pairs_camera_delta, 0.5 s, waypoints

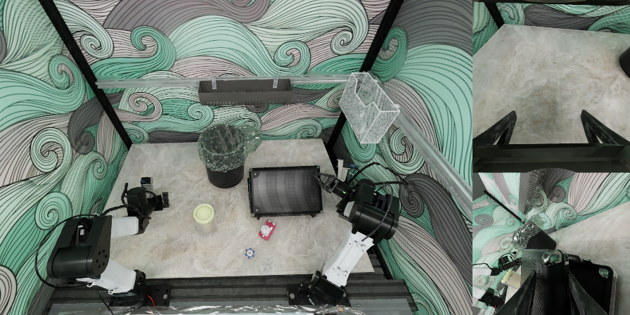R 338 72 891, -73 -51 44, 48 7 88, 44. L -358 169 943, -4 -24 97, 99 -10 2, 96. Camera 868, -2 -65 -76

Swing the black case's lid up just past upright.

R: position x=+8 y=-18 z=-40 rotation rx=+9.1 ry=+6.2 rz=-2.8 grip=-5 | L: position x=+0 y=+0 z=+0
